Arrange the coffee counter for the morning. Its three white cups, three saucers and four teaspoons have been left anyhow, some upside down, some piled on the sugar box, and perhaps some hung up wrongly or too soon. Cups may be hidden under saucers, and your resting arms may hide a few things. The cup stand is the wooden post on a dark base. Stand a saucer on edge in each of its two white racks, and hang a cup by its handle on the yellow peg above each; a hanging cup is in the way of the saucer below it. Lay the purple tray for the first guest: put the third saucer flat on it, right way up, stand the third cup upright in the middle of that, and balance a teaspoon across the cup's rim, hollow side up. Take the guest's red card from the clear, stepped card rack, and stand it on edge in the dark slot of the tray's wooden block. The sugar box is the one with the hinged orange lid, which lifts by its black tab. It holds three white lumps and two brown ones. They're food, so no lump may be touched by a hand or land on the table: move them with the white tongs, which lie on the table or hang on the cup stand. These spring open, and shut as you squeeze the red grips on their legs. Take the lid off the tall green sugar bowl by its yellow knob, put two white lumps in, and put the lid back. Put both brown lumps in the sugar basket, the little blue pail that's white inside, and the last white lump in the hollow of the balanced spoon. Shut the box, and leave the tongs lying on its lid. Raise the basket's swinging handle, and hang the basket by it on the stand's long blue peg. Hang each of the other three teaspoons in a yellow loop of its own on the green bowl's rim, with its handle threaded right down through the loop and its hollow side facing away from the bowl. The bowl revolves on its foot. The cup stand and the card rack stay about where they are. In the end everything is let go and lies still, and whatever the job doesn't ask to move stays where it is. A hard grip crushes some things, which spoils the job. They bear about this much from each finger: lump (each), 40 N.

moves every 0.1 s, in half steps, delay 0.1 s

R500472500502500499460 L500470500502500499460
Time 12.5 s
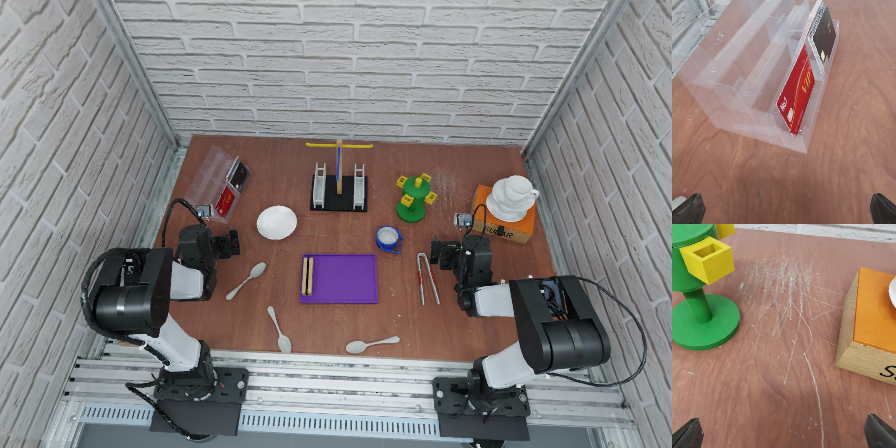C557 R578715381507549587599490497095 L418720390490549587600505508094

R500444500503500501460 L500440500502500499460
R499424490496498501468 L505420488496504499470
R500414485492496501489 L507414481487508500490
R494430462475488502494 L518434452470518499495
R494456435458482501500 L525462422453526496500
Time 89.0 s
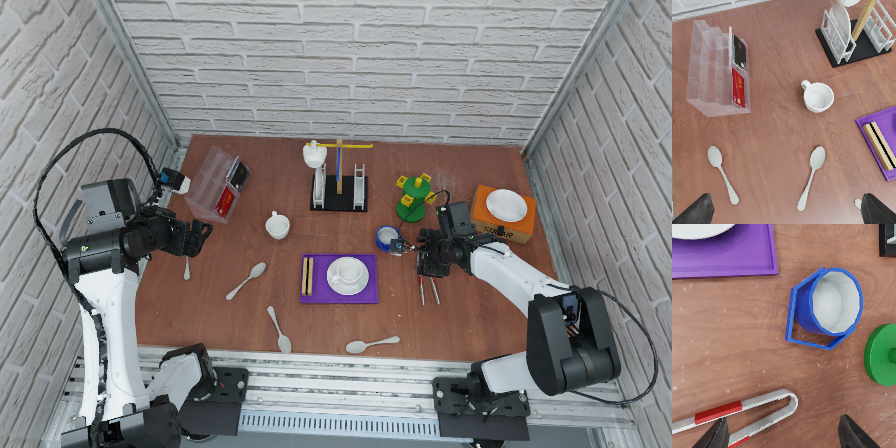C557 R552712371478586546514456589063 L428663358525571566594500465084

R678422611581586451491
R672422602578574456491
R666426598573562460491
R667446581562552463491
R666458566552546464491
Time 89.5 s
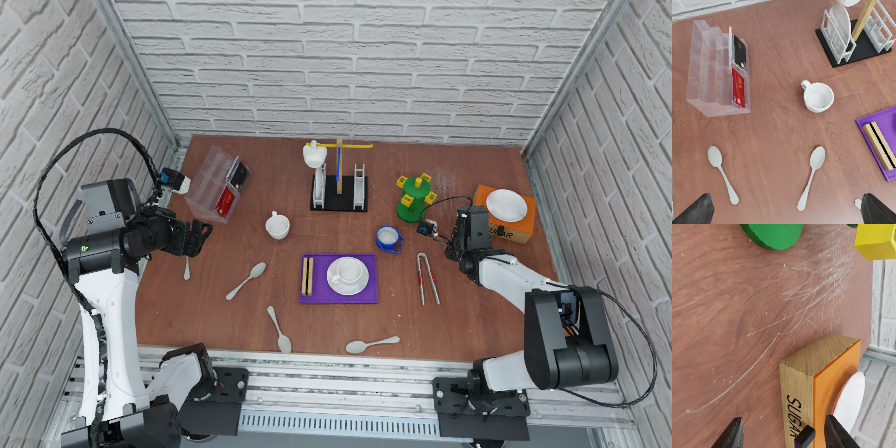C557 R582710384524566571527425560047 L428663358525571566594500465084

R639466548539538473491
R612472533531530478491
R569462524527520485491
R542456520524514488491
R526452517522510491492
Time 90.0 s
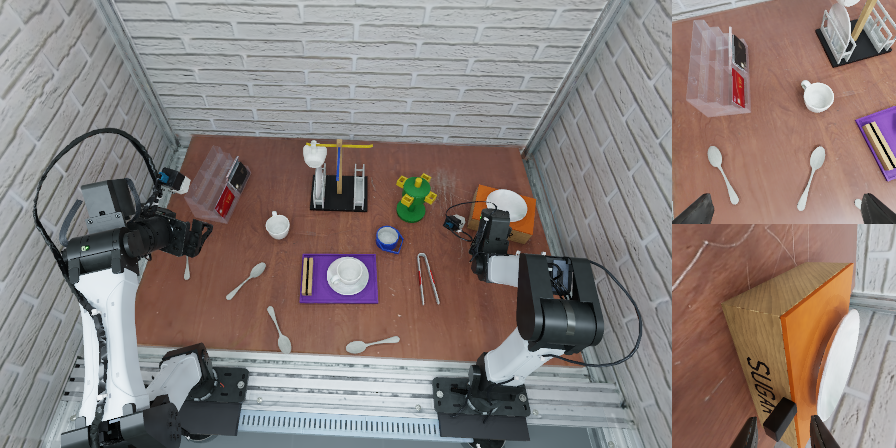C557 R602714388543556571527417550032 L428663358525571566594500465084

R522454516518510492495
R523458514518510492500
R523460512517510493500
R521462512515510495500
R513470508513508496500
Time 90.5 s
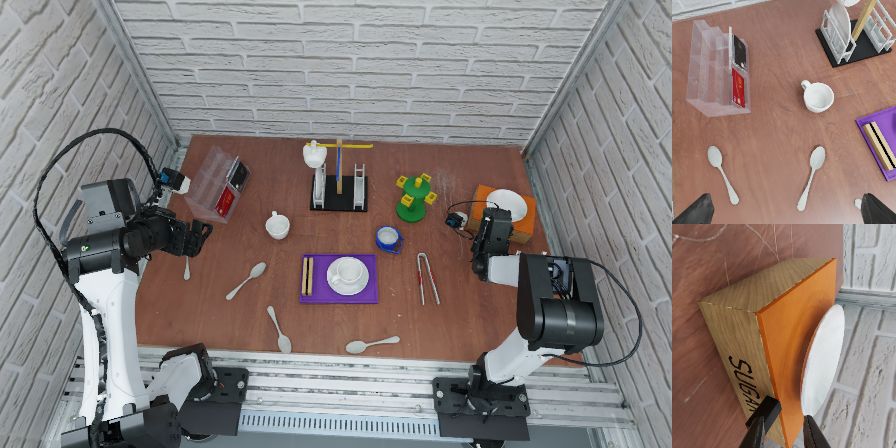C557 R604711390545552572526415545025 L428663358525571566594500465084

R509476508510504497500
R504482507508502499500
R500488506
R499490504
R499492503
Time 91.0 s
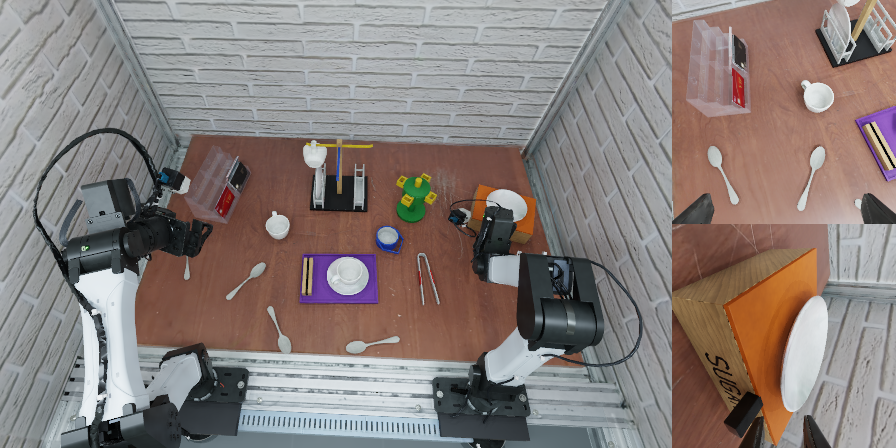C557 R605709390548548573525412541025 L428663358525571566594500465084

R499494503
R499494503
R499496503
hold
hold
hold
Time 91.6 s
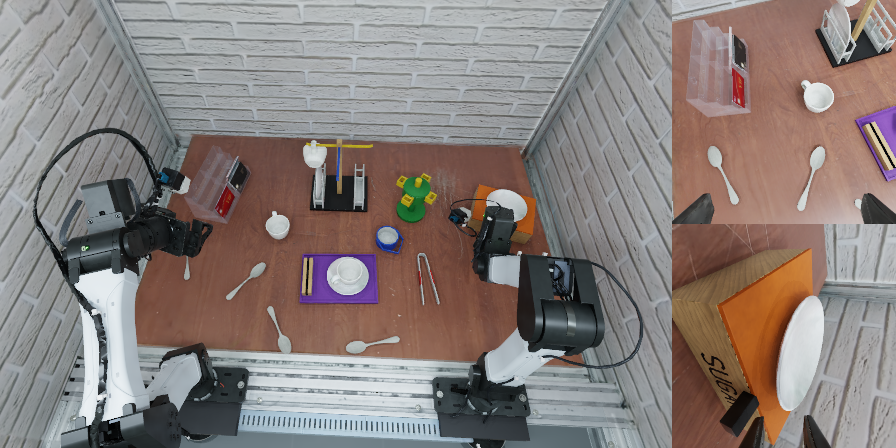C557 R605708390548548574525412540025 L428663358525571566594500465084

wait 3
R497504499
R507510510
R515516520
R519520525
R513530527
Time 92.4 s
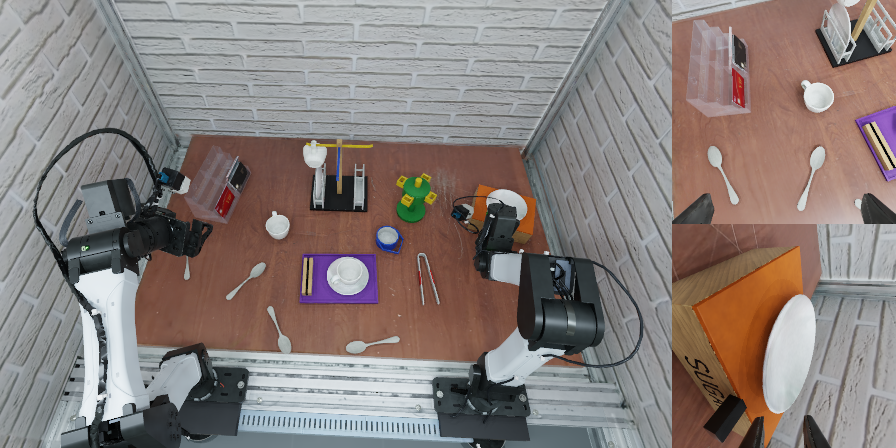C557 R607707392549546574526411538025 L428663358525571566594500465084

R507530523
R505524522
R506518519
R506518519
R506518519
